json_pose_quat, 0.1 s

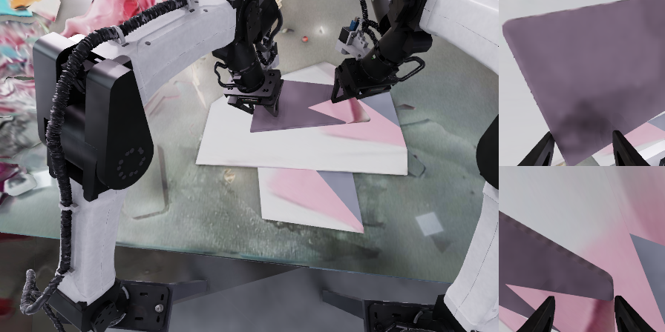R 447 -157 62, 3 27 -96, 36 -90 -24, 55. L 402 25 64, -7 -28 -96, -25 -92 28, 54. Camera 71 9 556, 37 7 -93, 7 -100 -5
{"right": {"position": [0.447, -0.157, 0.062], "rotation": [0.132, -0.975, -0.177, -0.041], "gripper": 0.055}, "left": {"position": [0.402, 0.025, 0.064], "rotation": [0.143, 0.981, -0.132, -0.018], "gripper": 0.054}}

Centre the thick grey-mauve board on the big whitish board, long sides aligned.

{"right": {"position": [0.428, -0.157, 0.034], "rotation": [0.153, -0.972, -0.177, 0.012]}, "left": {"position": [0.416, 0.021, 0.032], "rotation": [0.152, 0.980, -0.130, -0.009], "gripper": 0.055}}
